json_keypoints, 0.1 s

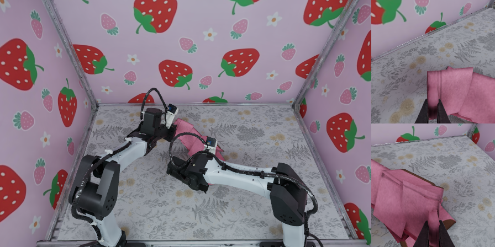R 296 -44 170, 74 -40 -55, -40 -91 13, 12. L 466 112 166, 70 -45 -56, -55 -83 -2, 12. Camera -127 62 909, 63 0 -77, -1 -100 0
{"right": {"points": [208.1, 3.3, 235.5, 302.6, -30.1, 167.7, 290.0, -58.8, 171.8]}, "left": {"points": [382.0, 165.8, 232.3, 457.4, 98.8, 165.3, 474.7, 125.1, 166.0]}}

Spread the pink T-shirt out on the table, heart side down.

{"right": {"points": [244.9, -21.3, 278.2, 353.2, -50.4, 234.4, 347.7, -69.3, 237.8]}, "left": {"points": [386.1, 158.2, 273.9, 484.9, 104.8, 230.6, 493.0, 123.1, 230.9]}}
